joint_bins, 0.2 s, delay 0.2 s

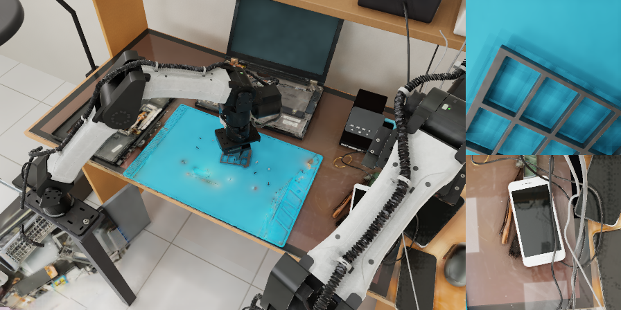R joints -13 77 98 -84 -6 -10, 277 -357 305, 46 0 -89, -2 -100 -1, 94. L joints -41 136 115 -69 0 -91, 347 9 30, -1 0 -100, 77 -64 -1, 3. Camera -178 -288 809, 53 31 -79, 51 -86 0

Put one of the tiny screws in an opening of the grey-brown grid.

128 128 128 128 128 128 255 128 127 129 127 128 128 60
